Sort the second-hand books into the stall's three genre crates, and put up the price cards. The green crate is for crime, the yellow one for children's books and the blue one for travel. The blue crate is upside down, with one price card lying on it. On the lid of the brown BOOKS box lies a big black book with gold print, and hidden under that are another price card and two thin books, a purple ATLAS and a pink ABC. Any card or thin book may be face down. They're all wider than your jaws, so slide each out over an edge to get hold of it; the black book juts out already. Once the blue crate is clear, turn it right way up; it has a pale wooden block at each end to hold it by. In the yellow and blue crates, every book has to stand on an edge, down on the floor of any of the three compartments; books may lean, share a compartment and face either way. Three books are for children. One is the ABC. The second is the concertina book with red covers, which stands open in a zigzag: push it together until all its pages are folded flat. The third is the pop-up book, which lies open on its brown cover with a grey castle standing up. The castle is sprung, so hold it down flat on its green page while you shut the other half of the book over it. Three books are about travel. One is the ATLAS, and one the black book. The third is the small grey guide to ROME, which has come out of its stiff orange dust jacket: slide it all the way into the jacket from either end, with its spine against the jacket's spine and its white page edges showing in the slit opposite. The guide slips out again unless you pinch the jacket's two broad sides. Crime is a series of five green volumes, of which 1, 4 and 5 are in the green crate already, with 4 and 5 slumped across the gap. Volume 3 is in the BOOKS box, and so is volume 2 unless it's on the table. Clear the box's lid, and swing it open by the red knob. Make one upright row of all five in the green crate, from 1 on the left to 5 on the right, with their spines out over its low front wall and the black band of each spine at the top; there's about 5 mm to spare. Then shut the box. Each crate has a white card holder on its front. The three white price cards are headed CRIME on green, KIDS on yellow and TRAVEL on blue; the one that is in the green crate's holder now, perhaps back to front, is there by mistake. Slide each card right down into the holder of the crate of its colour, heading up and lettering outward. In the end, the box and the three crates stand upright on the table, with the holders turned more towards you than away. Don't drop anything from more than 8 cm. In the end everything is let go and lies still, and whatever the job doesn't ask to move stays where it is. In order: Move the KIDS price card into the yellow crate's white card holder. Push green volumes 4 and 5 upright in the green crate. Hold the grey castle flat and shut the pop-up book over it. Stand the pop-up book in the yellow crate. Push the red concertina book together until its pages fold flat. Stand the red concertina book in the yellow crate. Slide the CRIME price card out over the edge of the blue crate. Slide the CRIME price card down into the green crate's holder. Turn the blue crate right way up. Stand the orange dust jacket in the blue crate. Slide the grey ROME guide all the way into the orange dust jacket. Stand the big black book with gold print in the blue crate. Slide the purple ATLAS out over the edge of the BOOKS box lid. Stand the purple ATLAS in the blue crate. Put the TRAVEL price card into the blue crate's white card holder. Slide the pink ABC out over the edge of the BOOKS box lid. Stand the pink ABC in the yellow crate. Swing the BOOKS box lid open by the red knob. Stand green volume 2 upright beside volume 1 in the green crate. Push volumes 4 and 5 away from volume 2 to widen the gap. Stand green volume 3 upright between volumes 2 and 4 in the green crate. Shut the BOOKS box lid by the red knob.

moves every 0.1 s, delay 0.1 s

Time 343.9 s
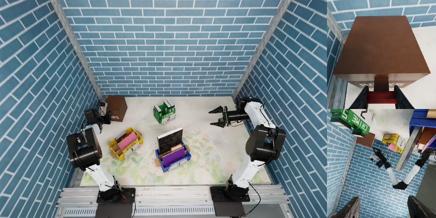C550 R567661368407535511502533406064 L405694402510550586599500489036

L499501499499500500509
hold
hold
hold
hold
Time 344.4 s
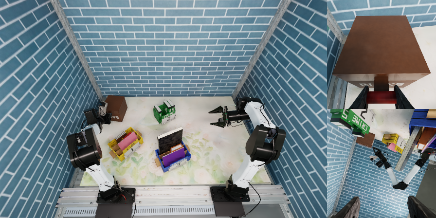C550 R567661368407535511502533406064 L405694402510550586599500489036

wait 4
L500493498501500500500
L499485497502500499500
L500475497
L500466497504500499500
L501455499506500499500
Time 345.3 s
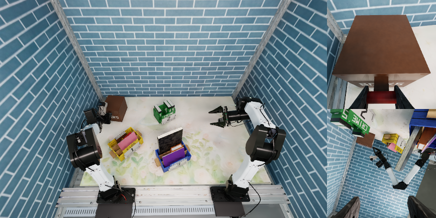C550 R567661368407535511502533406064 L405694402510551585599499488036

L503447502508500499500
L503441506509500499500
L503437511510500499500
L503434516511500499500
L503432521512500499500
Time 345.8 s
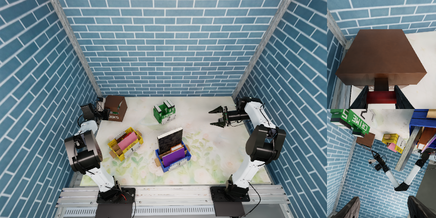C550 R567661368407535511502533406064 L405683402511550586599498488036

L504433526513499500500
L505438529513499500500
L506449531510499500500
L506460530508500499500
L506466532507500499500
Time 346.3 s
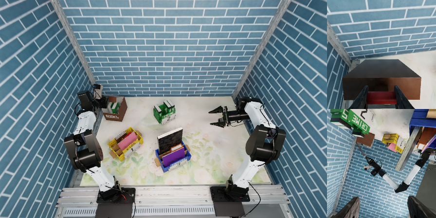C550 R567661368407535511502533406064 L405663412511541591599500488036

L506471533506499499500
L506475536506499499500
L506479537505499499500
L506484535505499499500
L505488533504499499500
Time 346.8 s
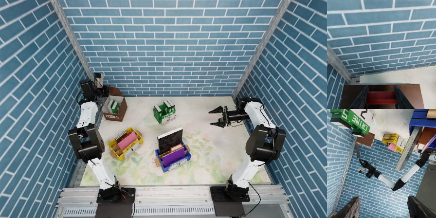C550 R567661368407535511502533406064 L407651426512533594599500488036

L505493528503499499500
L504495526
L504497523502499499500
L504499522
L503500520
